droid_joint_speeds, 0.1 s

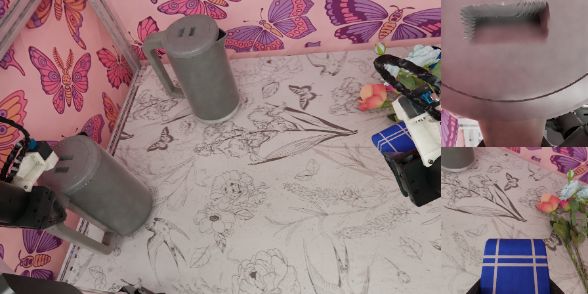R joints 37 61 54 -32 9 0, 283 -130 227, 72 33 -61, 48 -87 9, 51. L joints 53 75 82 -92 7 51, 144 457 221, 15 -1 -99, 2 -100 2, 34. Camera -2 4 700, 50 27 -82, 14 -96 -23

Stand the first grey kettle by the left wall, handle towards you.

[0.00, 0.01, 0.00, 0.01, 0.00, 0.00, 0.89, 0.00, 0.00, -0.02, -0.02, 0.00, 0.01, 0.29]
